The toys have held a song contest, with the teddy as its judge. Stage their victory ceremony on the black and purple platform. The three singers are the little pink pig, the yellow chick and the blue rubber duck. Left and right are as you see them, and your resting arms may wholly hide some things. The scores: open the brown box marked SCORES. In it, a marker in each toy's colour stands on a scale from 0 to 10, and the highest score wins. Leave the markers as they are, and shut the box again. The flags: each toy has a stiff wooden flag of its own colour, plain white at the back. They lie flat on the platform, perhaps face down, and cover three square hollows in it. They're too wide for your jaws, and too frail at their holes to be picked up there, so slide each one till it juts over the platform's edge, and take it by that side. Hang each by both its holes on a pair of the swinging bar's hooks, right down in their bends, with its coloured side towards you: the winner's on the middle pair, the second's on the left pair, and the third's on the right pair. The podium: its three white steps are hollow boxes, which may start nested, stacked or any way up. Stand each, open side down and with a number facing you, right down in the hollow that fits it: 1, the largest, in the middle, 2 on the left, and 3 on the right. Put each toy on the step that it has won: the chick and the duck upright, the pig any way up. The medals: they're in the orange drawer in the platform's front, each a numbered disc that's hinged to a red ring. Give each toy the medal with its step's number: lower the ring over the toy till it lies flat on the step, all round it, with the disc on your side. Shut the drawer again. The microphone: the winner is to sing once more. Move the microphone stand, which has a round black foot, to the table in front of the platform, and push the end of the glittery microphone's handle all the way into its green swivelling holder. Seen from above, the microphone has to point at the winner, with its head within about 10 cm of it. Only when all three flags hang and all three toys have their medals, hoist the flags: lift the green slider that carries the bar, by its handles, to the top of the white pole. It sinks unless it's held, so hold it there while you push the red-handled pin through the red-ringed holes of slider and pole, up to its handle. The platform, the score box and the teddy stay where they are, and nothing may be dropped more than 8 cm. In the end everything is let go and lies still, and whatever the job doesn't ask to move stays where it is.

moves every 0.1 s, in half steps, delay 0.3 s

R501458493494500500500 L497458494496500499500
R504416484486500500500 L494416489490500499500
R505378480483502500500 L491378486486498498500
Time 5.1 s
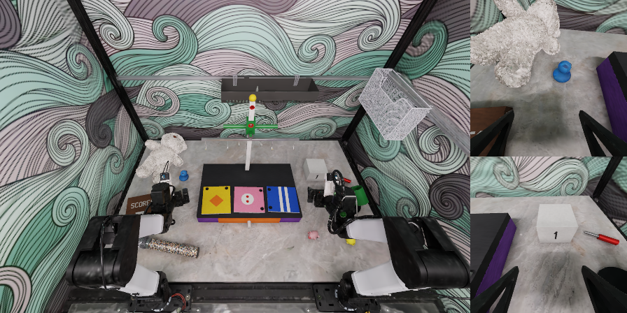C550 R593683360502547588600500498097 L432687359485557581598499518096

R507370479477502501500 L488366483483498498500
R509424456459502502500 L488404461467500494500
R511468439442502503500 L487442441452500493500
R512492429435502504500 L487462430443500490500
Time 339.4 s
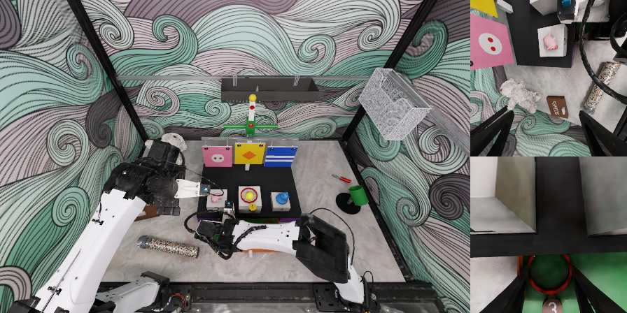C550 R495694319502584554600498498065 L456639328505590544497544410096

R564348476509506505500
R607346472510508501500
R638358466511508494500
R658384465508508488500
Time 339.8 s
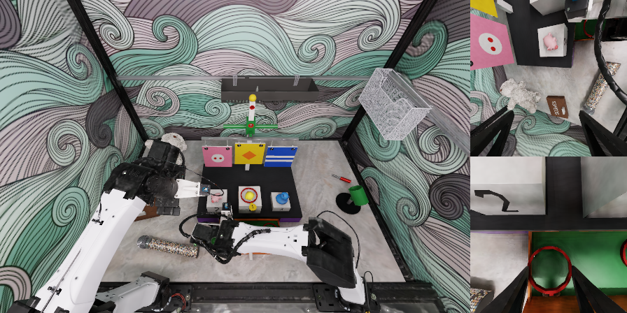C550 R494685312499587549600501501065 L456639328505590544497544410096

R663400468508508486500
R657420486508510486500
R647434502507510487500
R631454534505510486500
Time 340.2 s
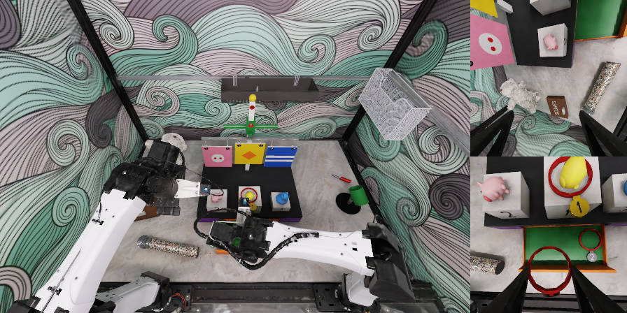C550 R509666306495587549600506499065 L456639328505590544497544410096

R620466559505510486500
R603478592505508486500
R588484608507502487500
R577486628510498490500
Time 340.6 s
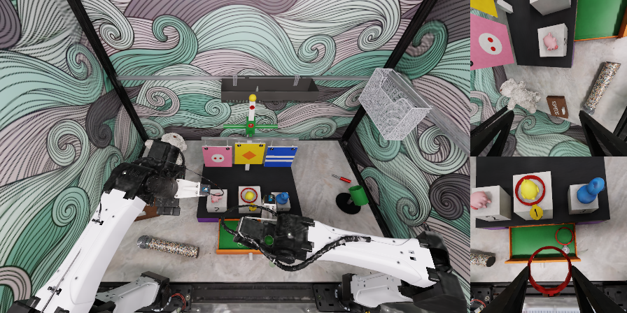C550 R525657306497587549600506495065 L456639328505590544497544410096

R571488640511496491500
R571490634512494490500
R570494624514492488500
R546498582515490490500
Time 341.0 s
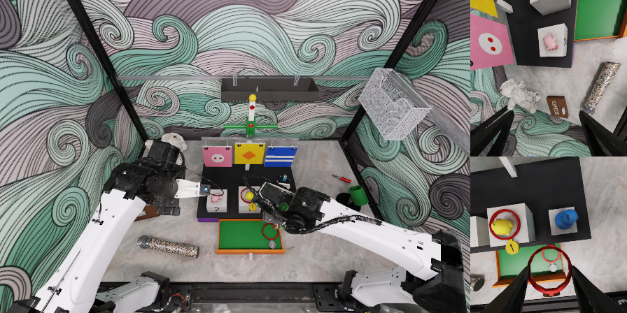C550 R537657323502588548599504489065 L456639328505590544497544410096

R527502545514490491500
R516502518511494491500
R517496508508498491500
R519488507508500491500
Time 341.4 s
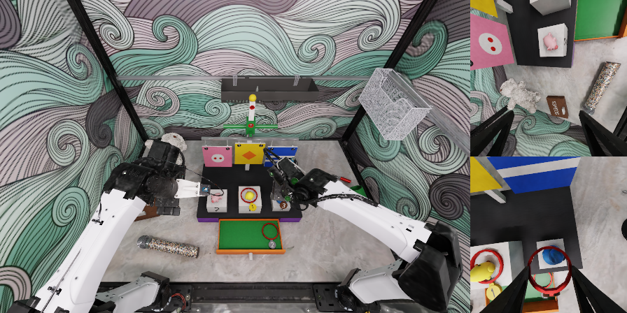C550 R546659340502587550599504489065 L456639328505590544497544410096

R520488505507502493500
R524488504505504491500
R524488504505504491500
R524488504507504490500
